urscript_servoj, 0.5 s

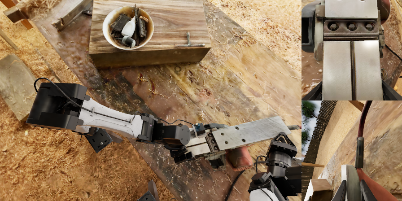R joints -11 108 66 18 -24 49, 536 -269 160, 90 23 -38, -19 -57 -80, 24. L joints -47 92 44 6 7 -29, 267 -93 89, 40 -63 -67, -48 -77 43, 87. Camera 130 -3 748, 20 22 -95, 78 -63 2
servoj([-0.1997, 1.8906, 1.1449, 0.3162, -0.4180, 0.8535]) # right
rq_move(189) # right
servoj([-0.8275, 1.6048, 0.7747, 0.0973, 0.1273, -0.5086]) # left
rq_move(20) # left

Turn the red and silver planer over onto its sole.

servoj([-0.2092, 1.8942, 1.1556, 0.2646, -0.2879, 0.8574]) # right
rq_move(216) # right
servoj([-0.7894, 1.5930, 0.7566, 0.2356, 0.2644, -0.6339]) # left
rq_move(50) # left
